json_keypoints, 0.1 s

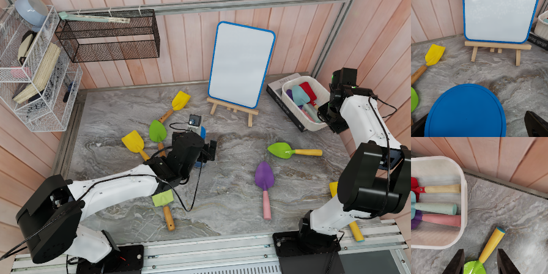R 342 -460 173, 29 -39 -88, -92 -37 -14, 31. L 321 2 182, 83 -32 -45, -35 -94 2, 92. Camera -116 1 846, 55 -2 -84, -8 -100 -2
{"right": {"points": [307.4, -413.2, 277.5, 365.6, -450.3, 176.1, 318.5, -469.2, 168.9]}, "left": {"points": [220.4, 40.8, 235.9, 300.7, -50.5, 183.4, 340.4, 54.6, 181.4]}}

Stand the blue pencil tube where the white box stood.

{"right": {"points": [307.3, -413.2, 277.5, 365.7, -450.1, 176.1, 318.0, -469.2, 168.8]}, "left": {"points": [181.5, 59.9, 247.6, 260.7, -28.2, 188.1, 299.4, 77.5, 189.5]}}
